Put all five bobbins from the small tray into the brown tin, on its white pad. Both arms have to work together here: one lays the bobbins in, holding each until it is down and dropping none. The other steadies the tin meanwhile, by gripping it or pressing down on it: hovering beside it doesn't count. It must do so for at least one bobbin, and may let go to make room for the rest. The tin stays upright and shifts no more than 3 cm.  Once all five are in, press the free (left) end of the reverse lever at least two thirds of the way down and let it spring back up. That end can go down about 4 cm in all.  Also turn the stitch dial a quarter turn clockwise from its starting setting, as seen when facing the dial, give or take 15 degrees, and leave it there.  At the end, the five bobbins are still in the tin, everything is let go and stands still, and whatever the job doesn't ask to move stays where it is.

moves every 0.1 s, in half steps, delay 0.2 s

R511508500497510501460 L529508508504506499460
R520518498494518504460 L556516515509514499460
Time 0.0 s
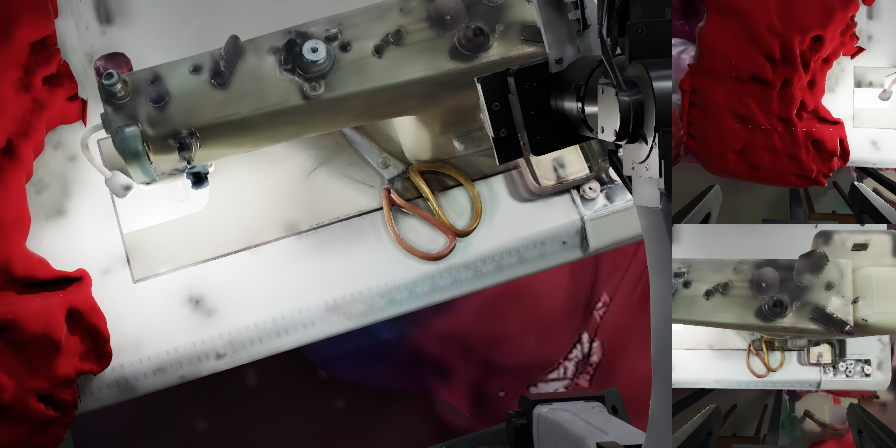C573 R542673331485588545595501530092 L401673287485589544594500533092

R528526499492528506464 L579518521513518498460
R525518500494526504484 L560500517517512500460
R527512503496528505492 L557492520523510502460
R530512504498530506500 L562498524523510500477
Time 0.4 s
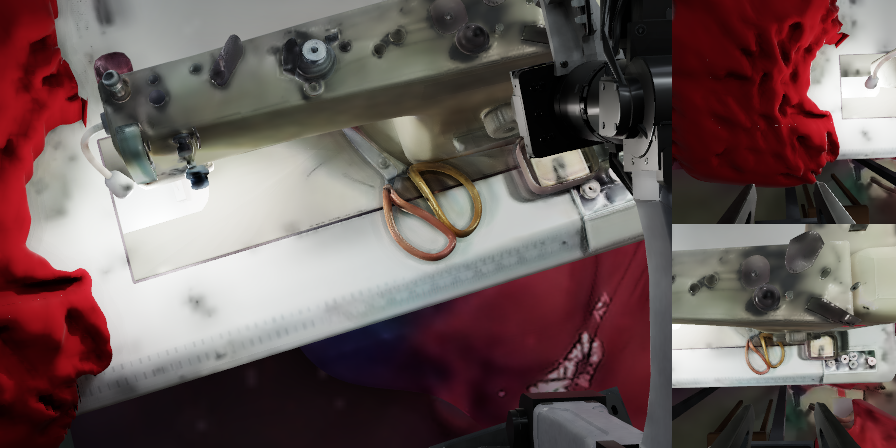C573 R545678330486590541597504523038 L412678289492589545597497523023

R537520504495534507500 L581506528523516500500
R528516504496528505500 L558498522522510499500
R527512503499528504500 L553494525523506500500
R528514504499530504500 L558496529524506498500
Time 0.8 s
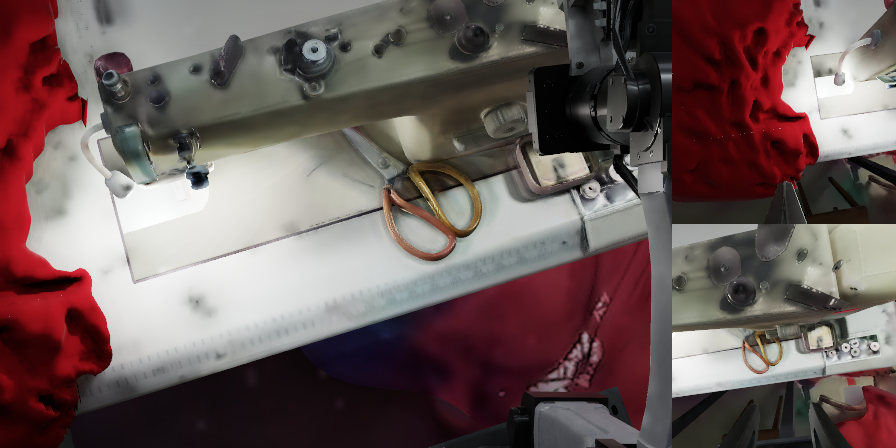C573 R548680330489591539599507512038 L422681291497587550599495514000

R535520502496536505500 L576502531524512498500
R531514502497530503500 L557494526522508497500
R531512502497530503500 L551492529524506498500
R531516502496530505500 L557492530527508497500
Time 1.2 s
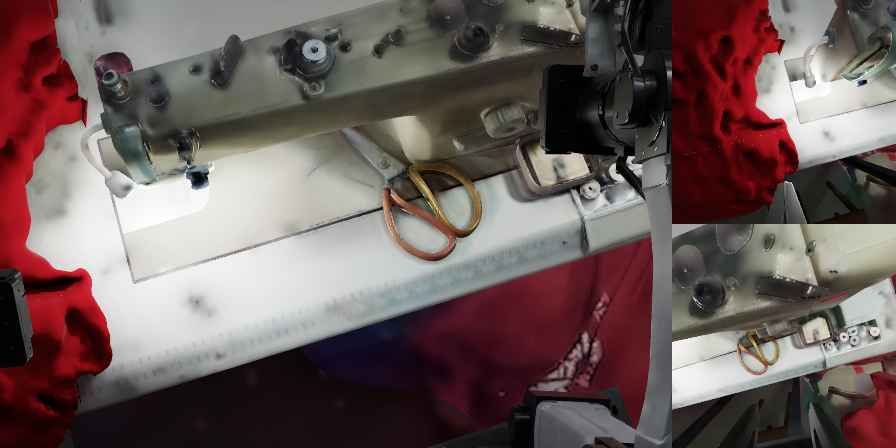C573 R552684330492593537600510498038 L433684294503584554600493504000

R535524502494534506500 L576498531527512497500
R529520502494528504500 L556492528523508495500
R528520505494530504500 L555490532525506496500
R530524506494532504500 L560490534527508495500
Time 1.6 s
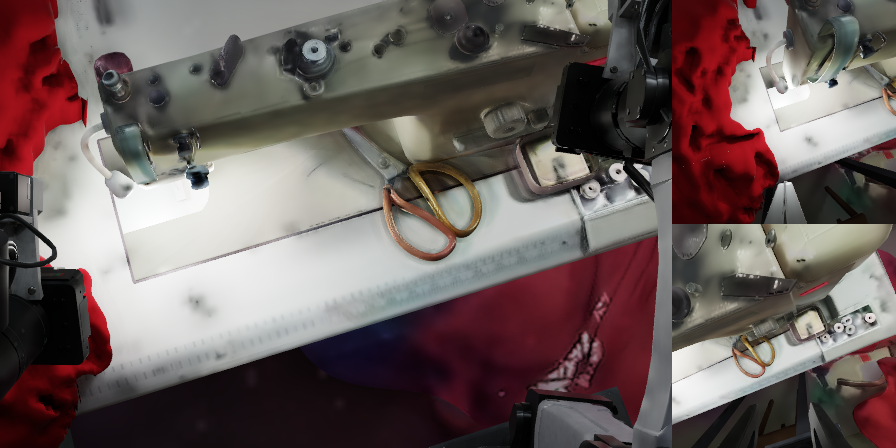C573 R556687330494594534598512483038 L446688297510580559599492494000

R535530504492536504500 L577498533527512495500
R528524504493528502500 L557490530523508493500
R528522504492528504500 L556488534526508492500
R530524504492530504500 L565492539526508492500
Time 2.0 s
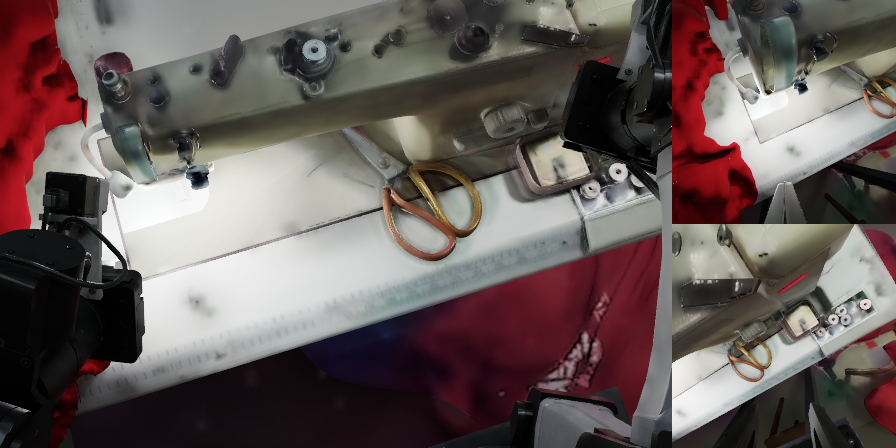C573 R559690330496595532595513472038 L455691299515577562599492486000

R533530503490536505500 L582504539523514493500
R525526502492528504500 L563498537521510495500
R524528504492530504500 L562496541522508493500
R528530504492532504500 L568494541524510491500
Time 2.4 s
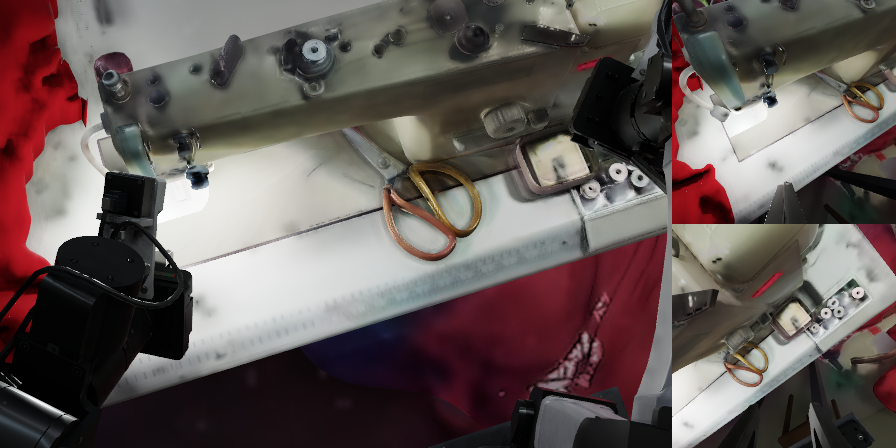C573 R562694330498596527590514458038 L467694302523572566597492476000

R533536503490536503500 L585500542524514491500
R527530503493530502500 L566498536520510492500
R524530504493530502500 L565496538522510493500
R526532505492532504500 L571494540522510493500
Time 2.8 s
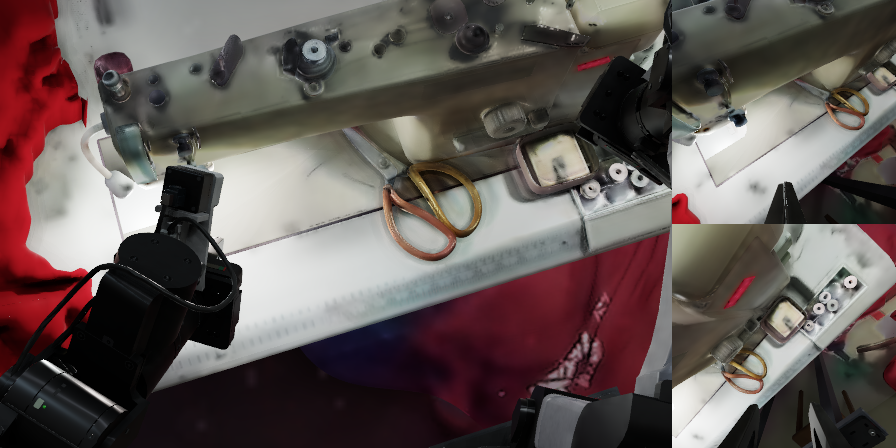C573 R565698330499597524584514447038 L476697306528568567595492469000

R530540504490536505500 L587500543522512493500
R527536503490530503500 L568500534519508494500
R522536503490528503500 L568494536520508492500
R521536505491530501500 L571490540522510491500
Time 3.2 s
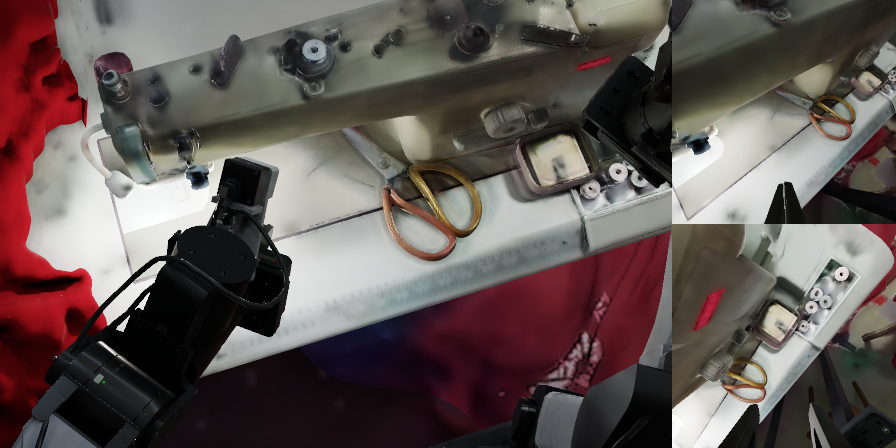C573 R568703331499598521576514436038 L487701309534565568592492462000

R526544505489536502500 L587498543522512491500
R523536502490530503500 L570492535519510494500
R523536502490530503500 L573484538522512493500
R523536502490532503500 L580472545527512490500
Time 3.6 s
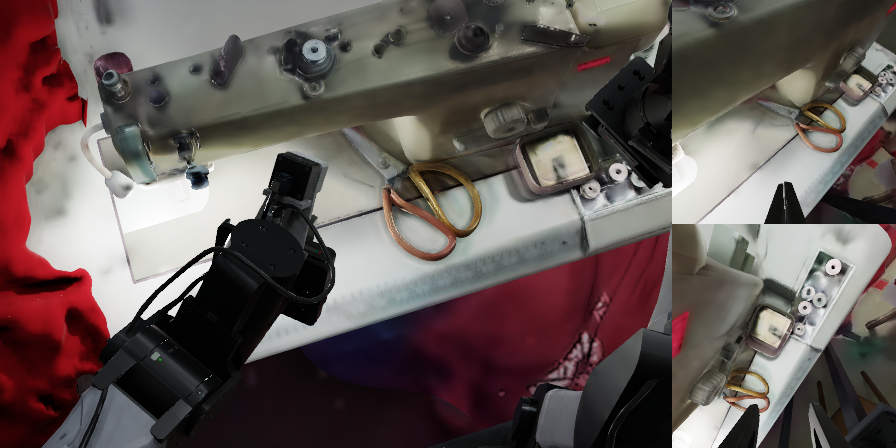C573 R569708332499599517567513427038 L496706313538563568590492457000

R522542503488536504500 L595474550527514488500
R519536500489530502500 L580468543525512490500
R518534498489530502500 L580464543525512488500
R518532496489532502500 L586462545526514486500
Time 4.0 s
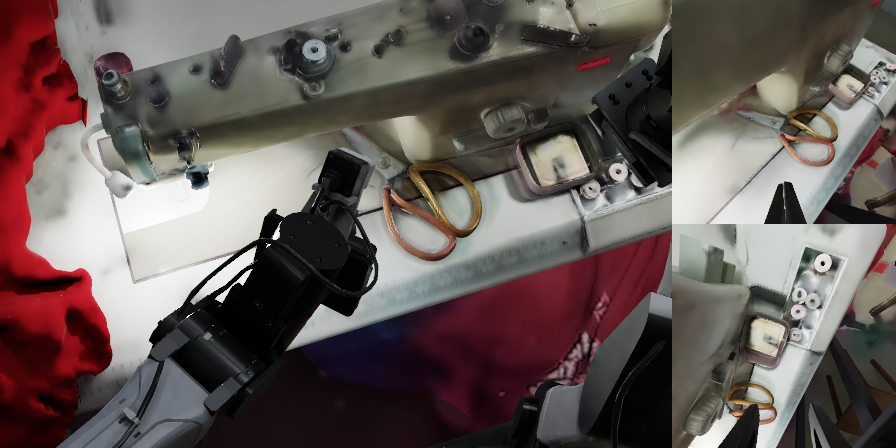C573 R572713334498599513557512418038 L506711317542561568587494451000

R520536496486536504500 L602470548526516486500
R517532493489530502500 L584472538523514489500
R523544495489528502500 L586474534523518489500
R527556497489528502500 L591472538524520487500
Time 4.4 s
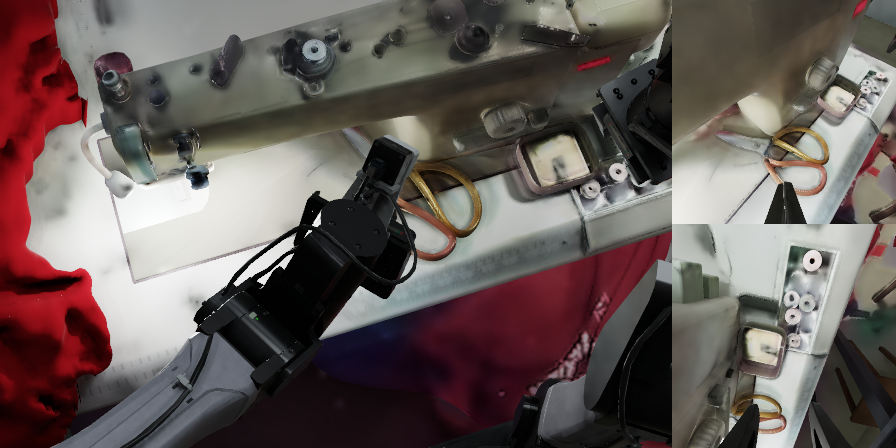C573 R573718335498600509545510411038 L516714322546556568584495447000

R532572499486530504500 L606476543526522486500
R526560498489524502500 L589476529522520486500
R518534498494516500500 L591480525520522486500
R510512495496510499500 L596478529520522486500
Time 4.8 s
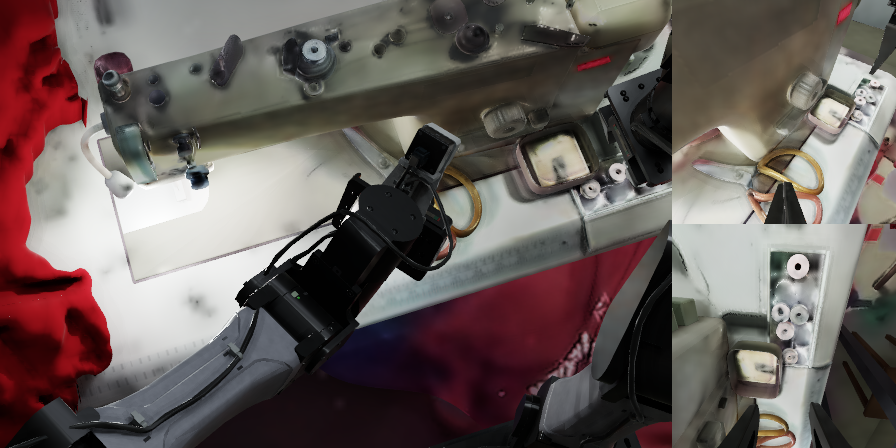C573 R576726336497600506535506406038 L526717327551552569581498442000

R506504494496508499500 L606480537522522486500
R506504489494506498500 L589482525519520488500
R506506487494506500500 L577488516515516488500
R506506487494506500500 L567488515512512489500
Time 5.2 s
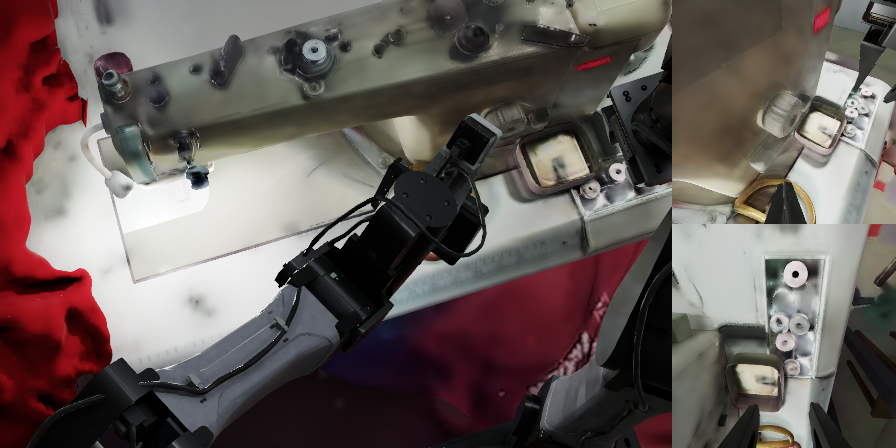C573 R577728337497600506531507405038 L538721332557547567577500436000

R505504487494504500500 L564486518512510489500
R504504489494502500500 L559488514510508491500
R500504489 L551488511510508491500
R499504491 L545486509510506491500
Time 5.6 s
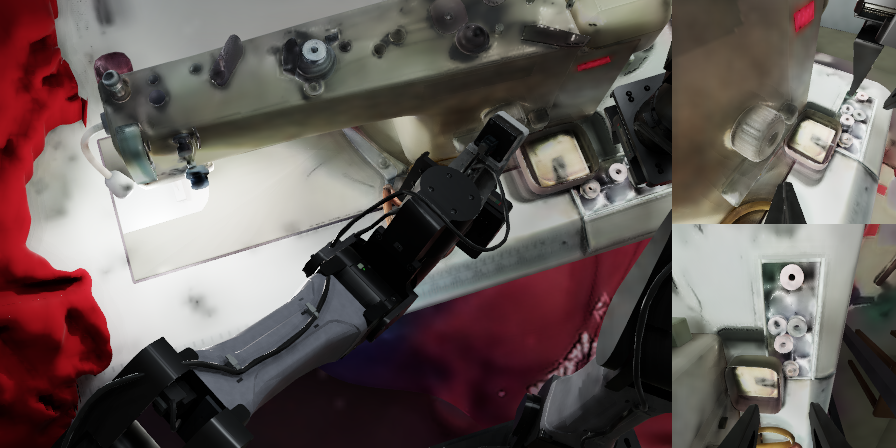C573 R578728336497600506530506405038 L543723334558546567575500434000

R499502491 L541486510510506491500
R497502490 L541484510510506491500
R496500492 L541484510510506491500
R498500495 L541484510510504491500
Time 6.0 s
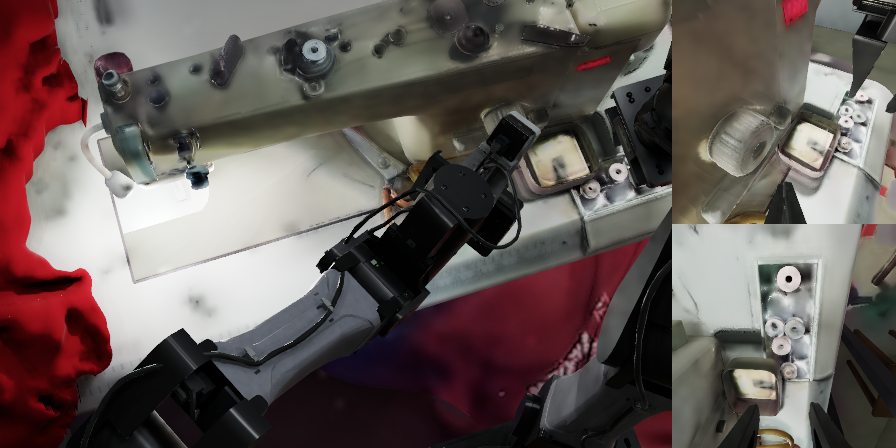C573 R578729336498600505529505405038 L546726335559546566575500433000

R497500497 L538480507510504491500
L534478506510504491500
L528476505509504493500
L527474507510504491500
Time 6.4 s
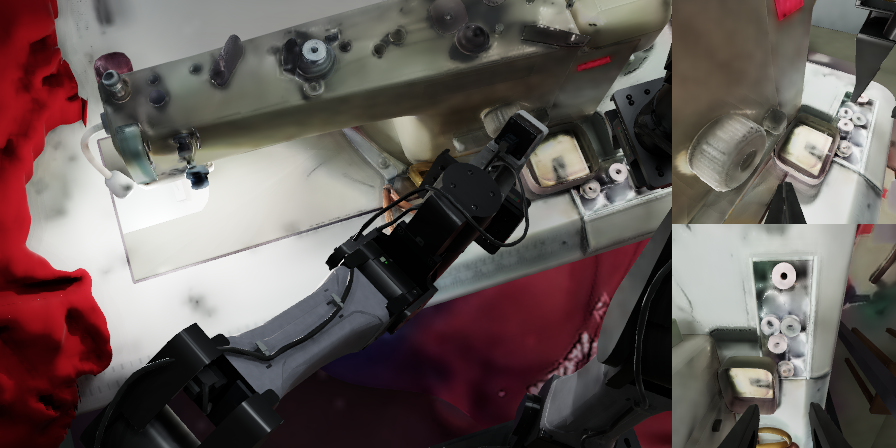C573 R578729335497600503529504404038 L548727336560546566574500433000

L525476507509504493500
L525478507507504492500
L520480503506504494500
L515486501506502496500
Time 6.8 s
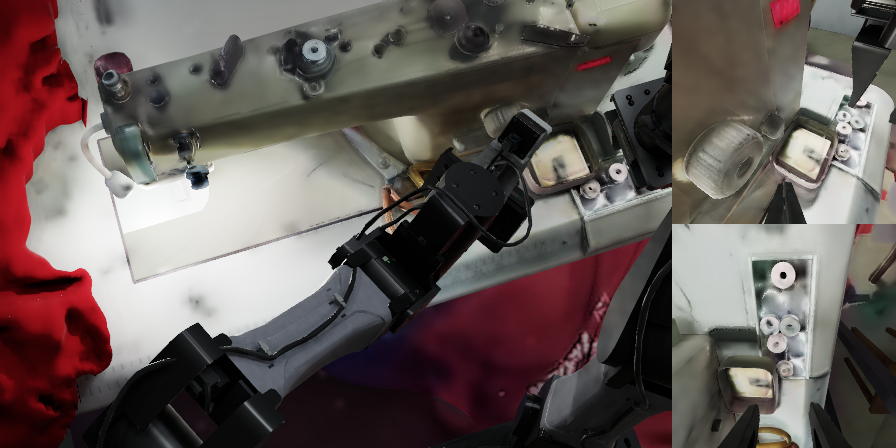C573 R578729335497600503529504404038 L549726336560544566574500433000

L509492499
L504498501
hold
hold
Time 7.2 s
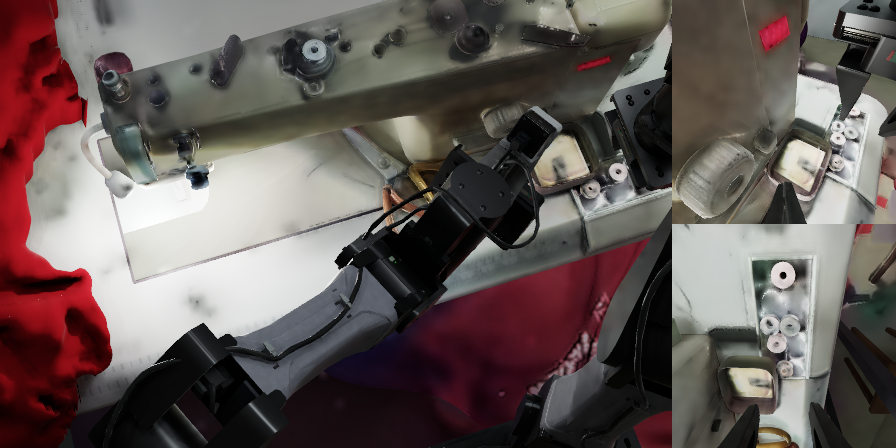C573 R578729335497600503529504404038 L552724337562541567573500432000

hold
R525508509 L509518505
R547516516 L518536508500502500500
R569522526 L526554511
R578516538508498496500 L529562508
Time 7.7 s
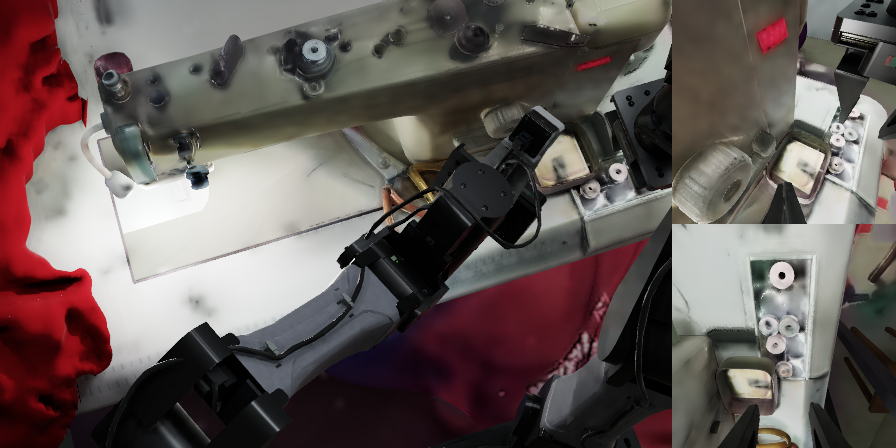C573 R579730335496600502528503404038 L552725337562540567573500432000

R558502539512494496500 L522540503
R554500540513494494500 L513512500
R551500541513494494500 L506488500
R555502542513494494500 L504482501
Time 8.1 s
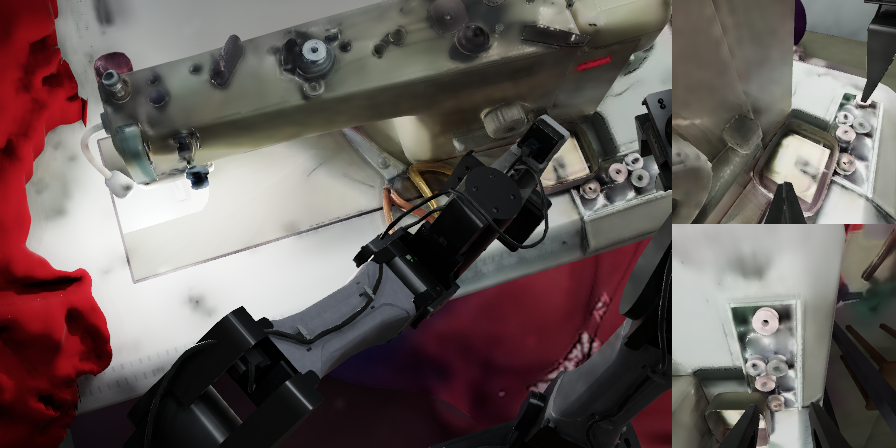C573 R587735335495600498526500403038 L556735339562543566573501431000

R549500536513494494500 L502486501
R539504533513494494500 L502490501
R531504532513496494500 L501490498
R527508531513496494500 L501492498
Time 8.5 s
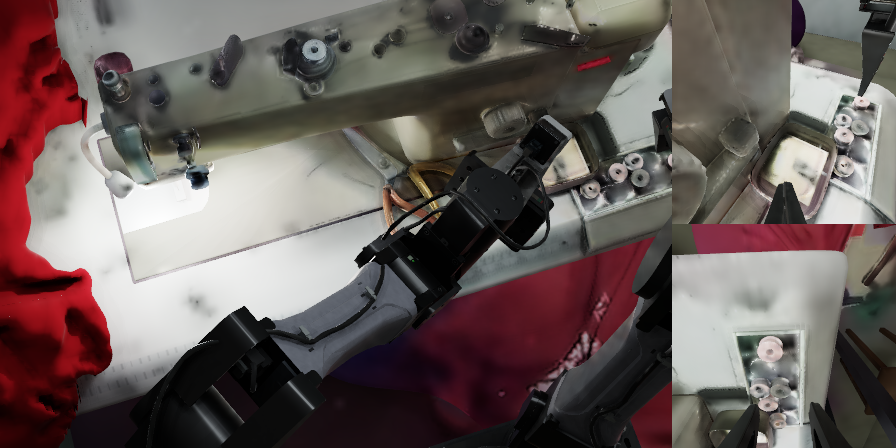C573 R593737337494600498527500404038 L556734339563541566572501431000

R527508531513496494500 L501492498
R528508529513496494500 L500492500
R526510528513496494500 L501492498
R525510526510498495500 L501492498
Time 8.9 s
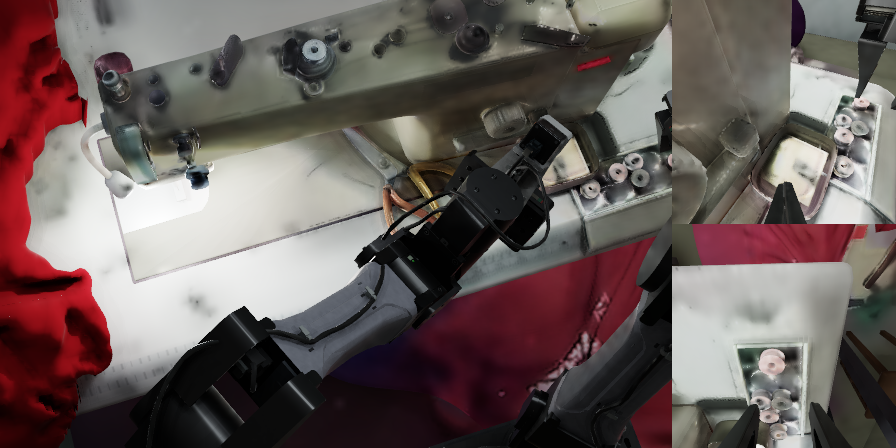C573 R594739338495600499527500404038 L556734339563541566572501431000

R521506524510498495500 L501492498
R518502521510498495500 L500492500
R518498521510496495500 L500492500
R516496520510496495500 L500492500
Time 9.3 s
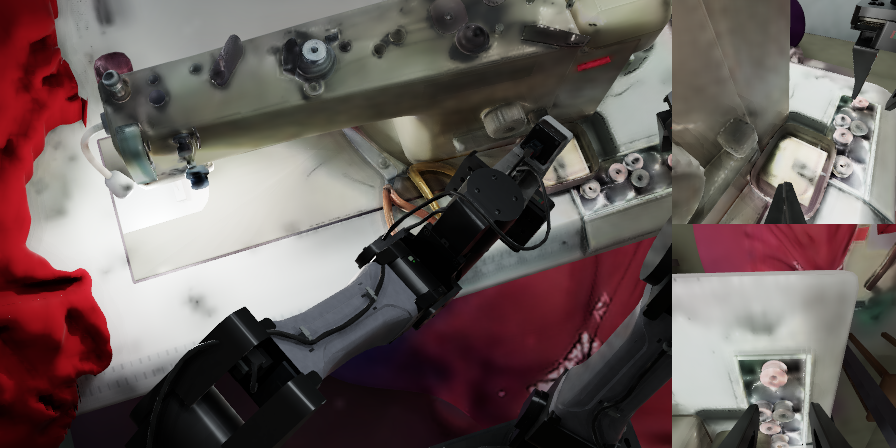C573 R595741339495600499528501404038 L557734339563541566572501431000

R517496519510498495500 L500492500
R517496519510498495500 L500494500
R514496515508498496500 L500494500
R508496513507498498500 L500494500
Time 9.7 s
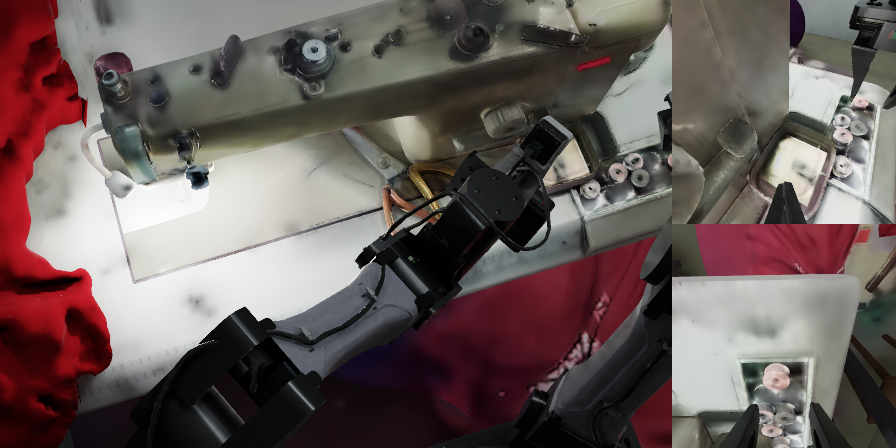C573 R596741340496600500528502404038 L557734339563541566572501431000

R505496510 L500494500
R504496508 L500494500
R501496504 L500494500
R499496504 L500494500
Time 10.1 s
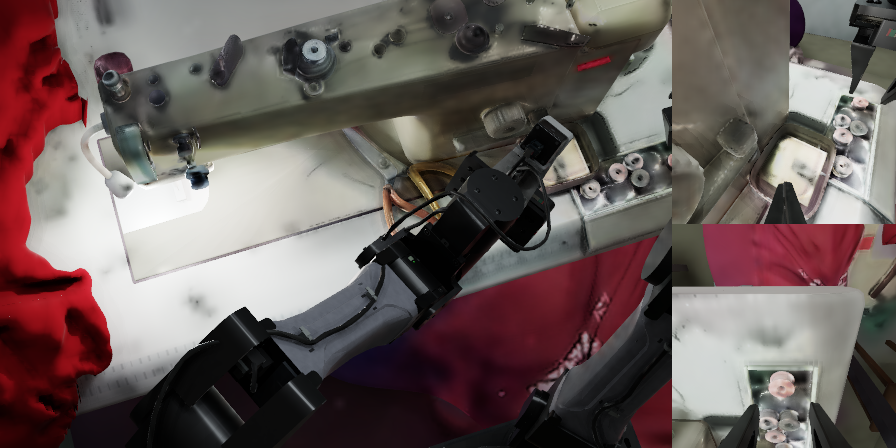C573 R597741341497600503529504404038 L557734339563541566572501431000

R499496504 L500494500
R499496504 L500494500
L500494500
L500494500
L500494500
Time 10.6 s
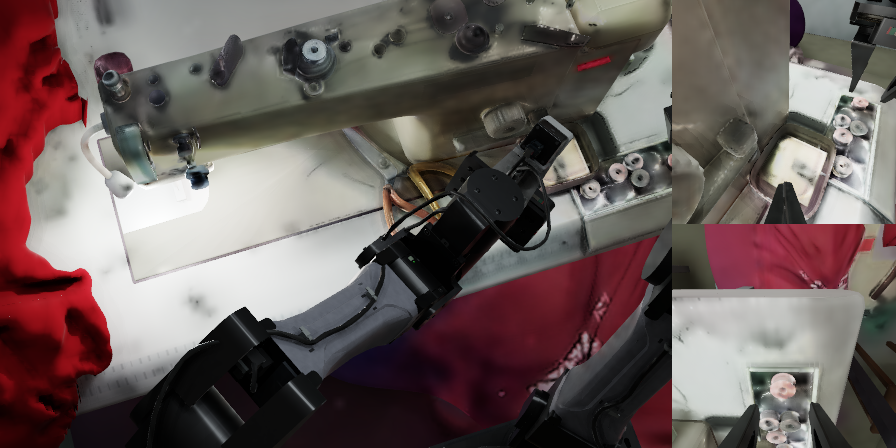C573 R598741342497600503529504404038 L557734339563541566572501431000

hold
hold
hold
hold
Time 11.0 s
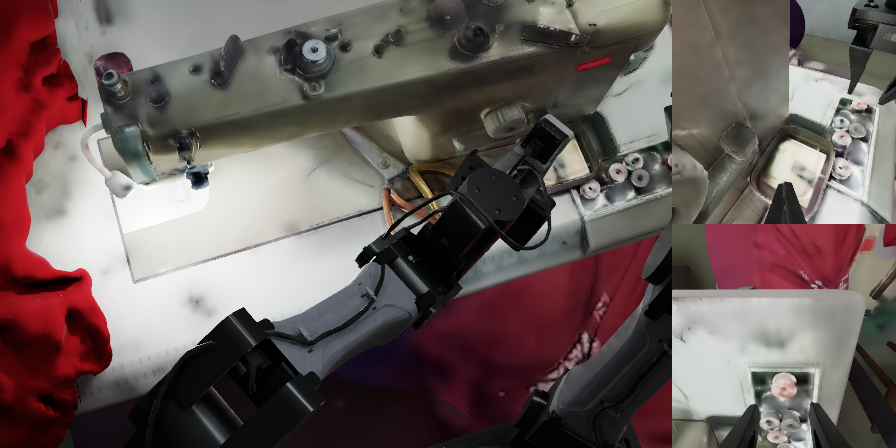C573 R598741342497600504529504404038 L557733339563541566572501431000

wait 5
R498516499 L498516499
R498530499 L498528499
R498532499 L498530499
R497538497 L498540499
R494540492 L496548499
R491540488495500502500 L496556499
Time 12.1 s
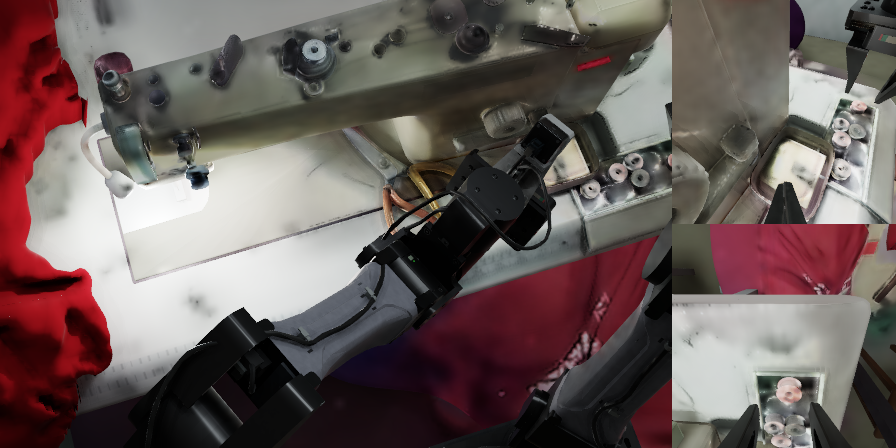C573 R598741343498600506529506404038 L557733339563540566572500431000

R491534488 L495560496
R491530488 L493572495494500504500
R491526488 L491580495494500506500
R492526487495500502500 L491588495494500506500
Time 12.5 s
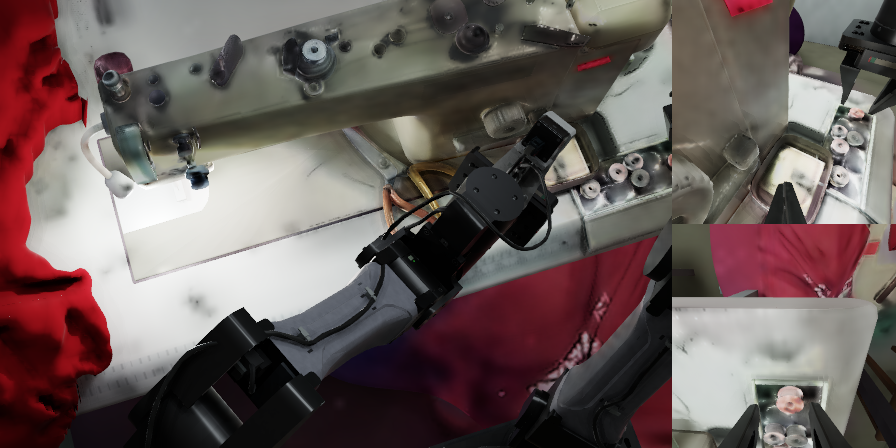C573 R599743343498600506529506404038 L557731339564537567572500431000

R490526486493500502500 L489596494493500508500
R490526486493500502500 L490602492492500510500
R491522488495500502500 L488604492490500509500
R496514494 L488602492490500511500
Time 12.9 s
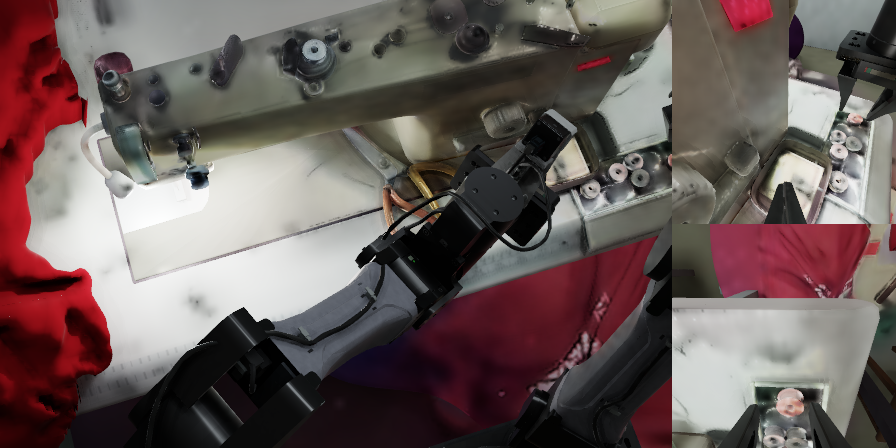C573 R598744343498600505529506404038 L558730340565535568572500431000

R500504500 L488596492490500509500
L488594492490500509500
L488594492490500509500
L488594492490500511500
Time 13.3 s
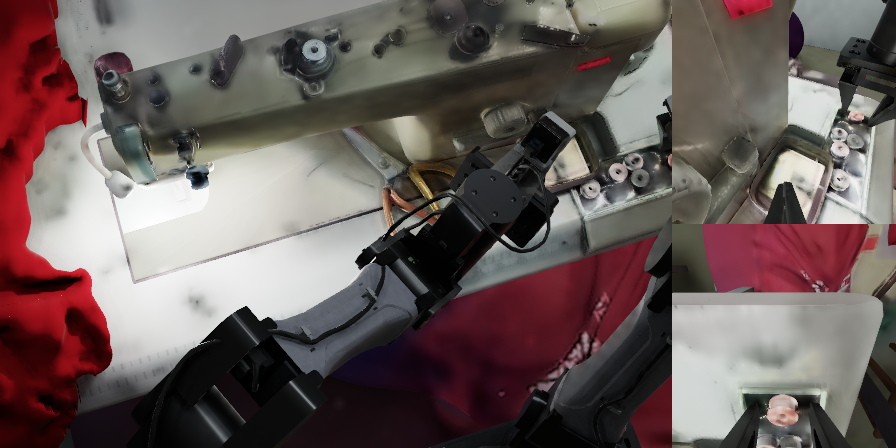C573 R598746342497600504529504404038 L558731340565535568572500431000

L488588492490500511500
L489564494493500508500
L494528498
L494526498496500505500
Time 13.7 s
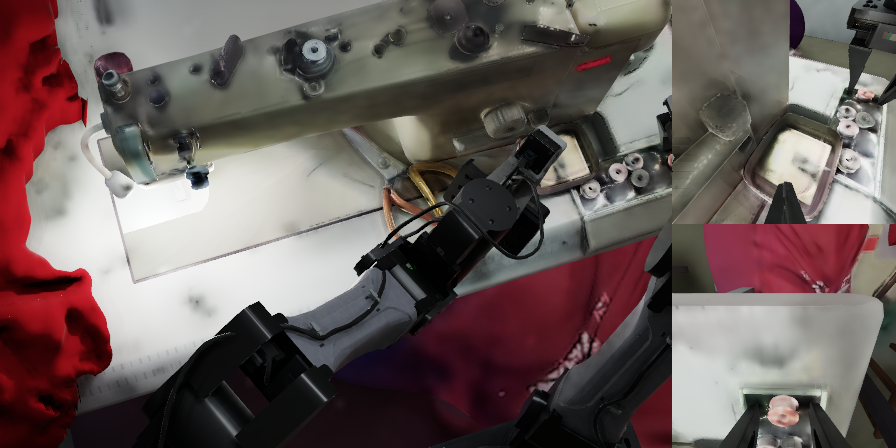C573 R598746342497600504529505404038 L557740339564538567572500431000

L494526498496500505500
L492524497495500507500
L493524495494500506500
L493524495494500506500
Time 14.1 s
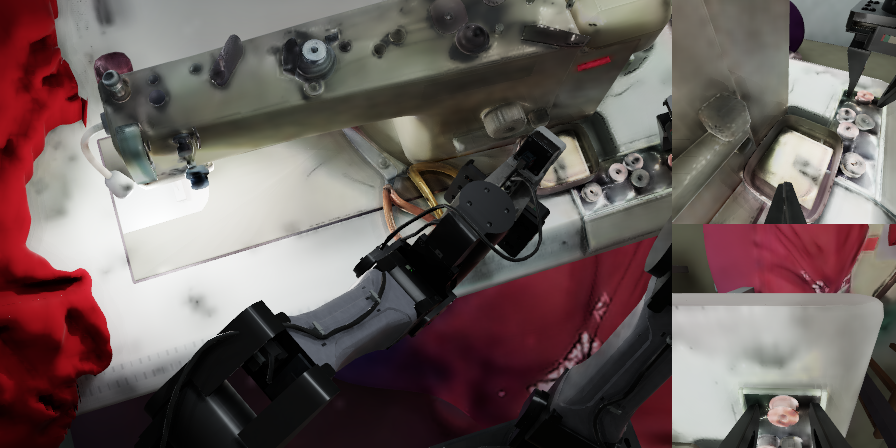C573 R598746342497600504529504404038 L557740339564537567572500431000

L493524495494500506500
L493524495494500506500
L493524495494500506500
L493524495494500506500
L493522495495500507500
L495522496495500507500
L495522496496500505500
L495518496496500505500
L495518496496500505500
L495518496
L495518496
L497516497
L495516496
L497516497
L495516496
L495516496
L495516496
L497516497
R500500500500500500478 L495516496
R500500500500500500478 L495516496
R498500499500500500489 L495516496
L495516496
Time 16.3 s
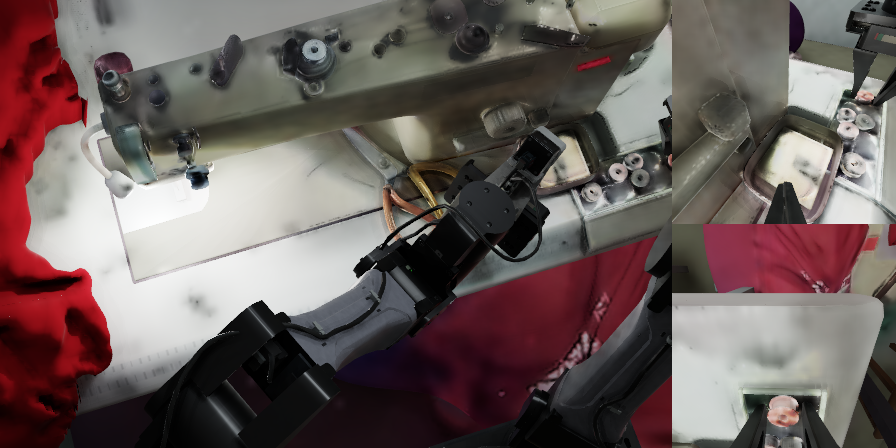C573 R598746342497600504529504404024 L557740339564537567572500431000

L494516498
L494516498
R501500498500500500506 L495516496
L497516497
R500474500503500503500 L497516497
R498448499507498505500 L495516496
R487424502512498508500 L495516496
R480404504518498510500 L497516497
R456410506525496513500 L495516496
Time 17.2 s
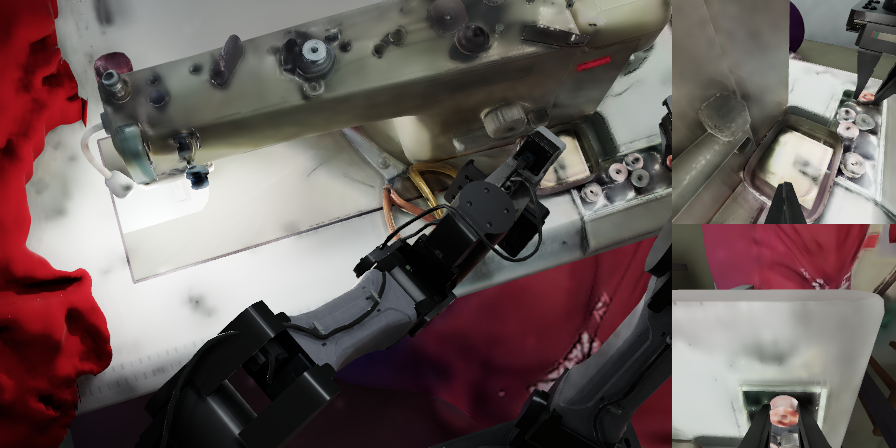C573 R597745342495600504529505404020 L557740339564537567572500431000

R432428506531496515500 L494516498
R429454503524496515500 L495516496
R416476503524496517500 L495516496
R412482516528496516500 L497516497
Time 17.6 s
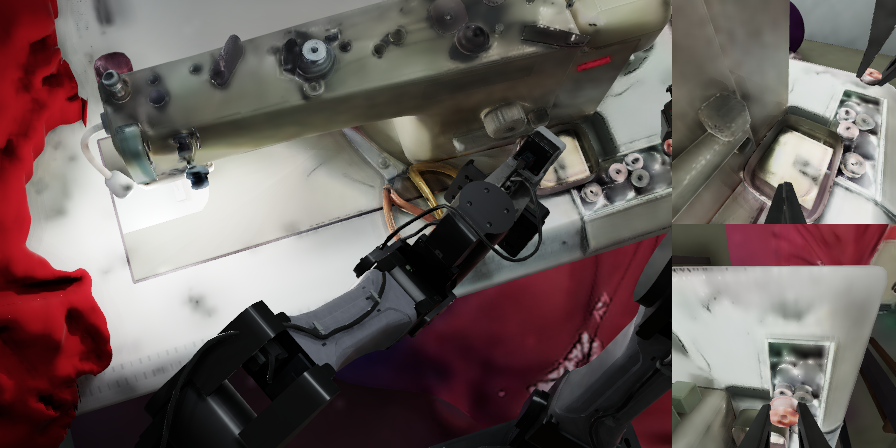C573 R590735341488598514529516406020 L557740339564537567572500431000

R424480518530498512500 L495516496
R432474525532500511500 L495516496
R445474532533502509500 L495516496
R448478528531500509500 L495516496
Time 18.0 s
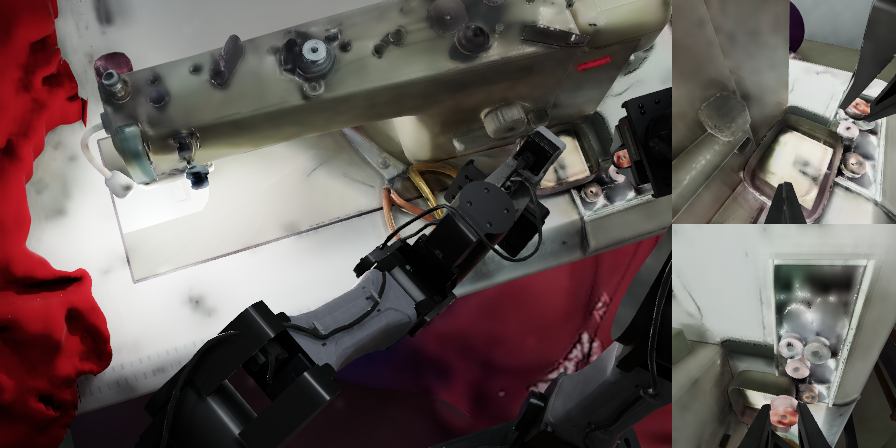C573 R578736339480596518529523407020 L557740339564537567572500431000

R455478527529500508500 L495516496
R465476526527500507500 L494516498
R476482526524502504500 L495516496
R484488526518502502500 L497516497
